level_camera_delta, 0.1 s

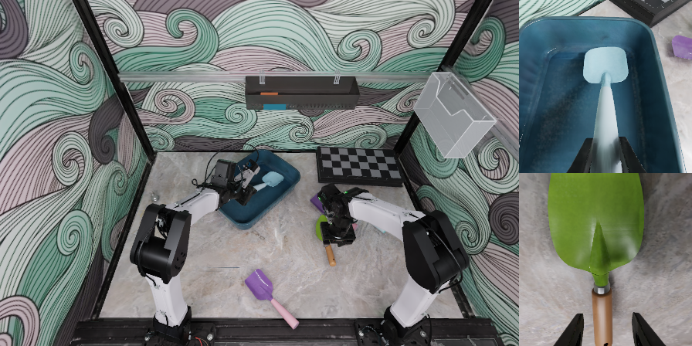R 245 836 392, -1 100 -6, 100 1 1, 46. L -33 773 575, 52 67 53, 72 -1 -69, 24. Camera 884, 0 76 65, 100 0 0

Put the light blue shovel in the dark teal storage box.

R495533505499499500499 L503540498500502500476
